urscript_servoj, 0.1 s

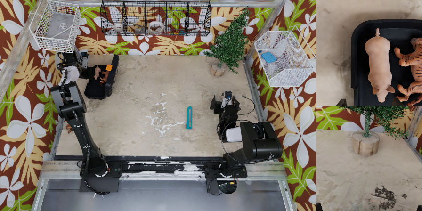R joints 2 85 11 62 12 -3, 355 -325 112, 96 -18 -22, -16 -98 10, 91. L joints 19 128 104 -32 16 19, 546 437 80, 57 -9 -81, -13 -99 2, 40. Camera -170 25 980, 48 0 -88, 0 -100 0
servoj([0.0281, 1.4804, 0.1862, 1.0783, 0.2171, -0.0565]) # right
rq_move(0) # right
servoj([0.3299, 2.2401, 1.8066, -0.5612, 0.2735, 0.3306]) # left
rq_move(143) # left

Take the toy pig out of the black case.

servoj([0.3187, 2.3292, 1.9242, -0.6136, 0.3183, 0.2022]) # left
rq_move(147) # left
